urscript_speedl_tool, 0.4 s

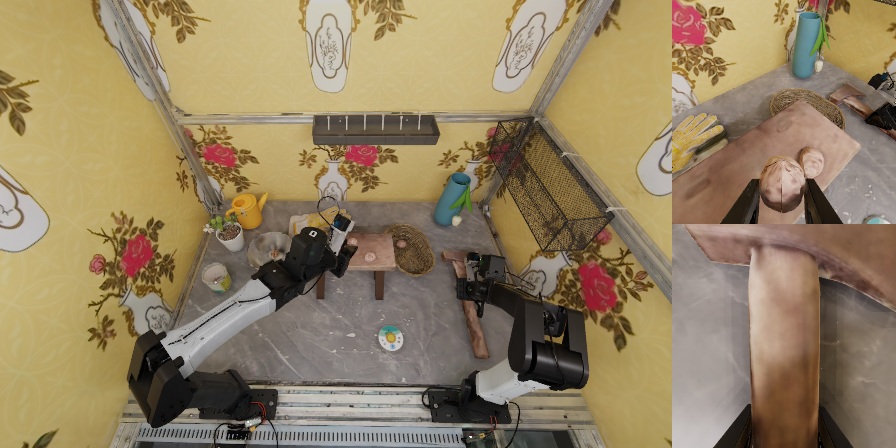R 415 875 425, 4 88 48, 100 1 -9, 38. L 22 615 426, 62 43 66, 74 -2 -67, 29. Camera 890, -2 77 63, 100 2 0

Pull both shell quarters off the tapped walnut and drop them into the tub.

speedl(in_tool([-0.001, 0.000, 0.001, 0.00, 0.00, 0.00]), a=5) # right
rq_move(177) # right
speedl(in_tool([-0.133, -0.037, 0.037, 0.08, -0.19, -0.02]), a=5) # left
rq_move(203) # left
